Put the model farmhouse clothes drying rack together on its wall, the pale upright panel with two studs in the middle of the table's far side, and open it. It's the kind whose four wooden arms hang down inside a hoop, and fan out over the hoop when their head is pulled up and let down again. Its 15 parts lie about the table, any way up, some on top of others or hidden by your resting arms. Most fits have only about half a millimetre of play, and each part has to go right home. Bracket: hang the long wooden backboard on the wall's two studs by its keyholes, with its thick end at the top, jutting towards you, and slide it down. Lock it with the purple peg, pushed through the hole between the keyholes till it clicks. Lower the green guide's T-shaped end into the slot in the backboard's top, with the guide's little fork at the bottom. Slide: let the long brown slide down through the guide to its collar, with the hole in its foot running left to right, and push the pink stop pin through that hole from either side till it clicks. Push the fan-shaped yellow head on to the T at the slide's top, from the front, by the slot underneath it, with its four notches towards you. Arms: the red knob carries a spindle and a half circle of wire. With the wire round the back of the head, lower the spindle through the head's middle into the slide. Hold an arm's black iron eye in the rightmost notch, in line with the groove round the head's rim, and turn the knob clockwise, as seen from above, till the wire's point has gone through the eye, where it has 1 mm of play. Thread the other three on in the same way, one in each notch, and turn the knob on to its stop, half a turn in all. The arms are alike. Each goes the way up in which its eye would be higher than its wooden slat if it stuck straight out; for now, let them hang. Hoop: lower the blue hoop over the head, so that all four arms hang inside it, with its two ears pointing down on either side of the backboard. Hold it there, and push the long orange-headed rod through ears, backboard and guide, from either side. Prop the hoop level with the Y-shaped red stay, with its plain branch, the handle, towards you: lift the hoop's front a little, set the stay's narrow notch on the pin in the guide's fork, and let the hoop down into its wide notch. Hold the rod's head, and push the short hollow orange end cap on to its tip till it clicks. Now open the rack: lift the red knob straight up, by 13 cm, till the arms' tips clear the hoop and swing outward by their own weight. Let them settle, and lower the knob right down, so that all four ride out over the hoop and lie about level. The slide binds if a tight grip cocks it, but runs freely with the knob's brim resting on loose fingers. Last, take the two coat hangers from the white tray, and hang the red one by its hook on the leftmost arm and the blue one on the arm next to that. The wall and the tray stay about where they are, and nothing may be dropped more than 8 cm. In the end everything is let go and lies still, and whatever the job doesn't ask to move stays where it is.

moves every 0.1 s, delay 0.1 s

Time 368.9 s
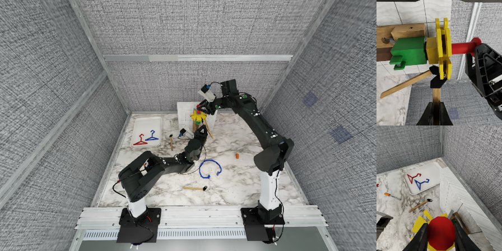C550 R512617389421550536541499591033 L522634368533492594504401490009

R500500500500500500468
R500500499
hold
hold
hold
L500500500500500500509
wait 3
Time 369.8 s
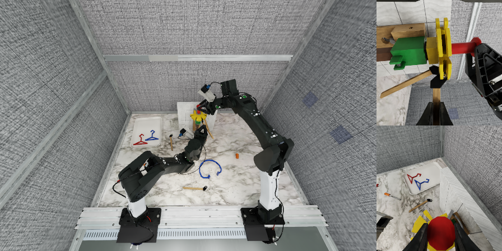C550 R512617389421550536541499591033 L522634368533492594504401490010

hold
hold
hold
hold
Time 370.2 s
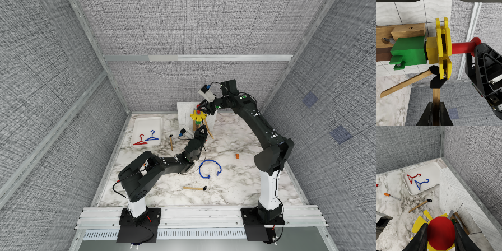C550 R512617389421550536541499591033 L522634368533492594504401490010

hold
R501500500499506500490
R501501500499513500490
R501501501499518500490
R501501502499521500490
R501501503498523500490
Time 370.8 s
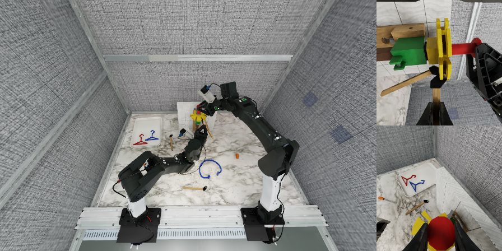C550 R512617389426549545551497586033 L522634368533492594504401490010

R502501503497524501490
R502501503497524501490
R503501503497524501490
R503501503498524501490
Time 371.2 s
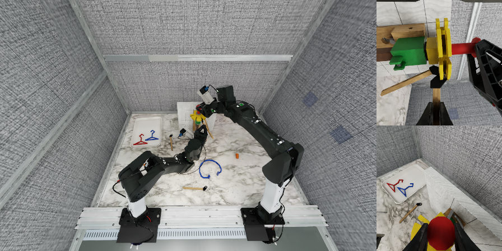C550 R512617389438550561568496573033 L521634368533492594504401490010

R503501503498524501490
R503501502498524502490
R504501502498524502490
R504501502499524502490
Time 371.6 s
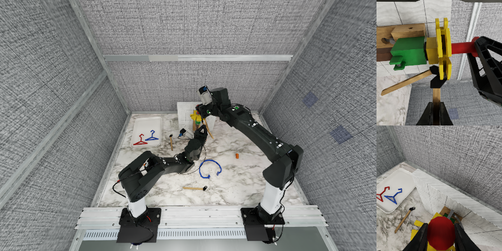C550 R512617389456550574585496553033 L521634368533492594504401490010

R504501502499524501490
R503501502499517501490
R503501502499511501490
R502501502498506501490
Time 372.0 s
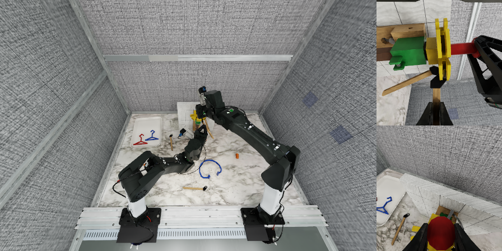C550 R513617389469549581593497538033 L521634368533492594504401490010

R501501502498503500490
R500501502
hold
hold
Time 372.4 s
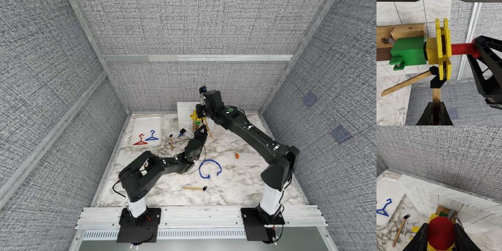C550 R513617389470550581593498536033 L521634368533492594504401490010

hold
hold
hold
hold
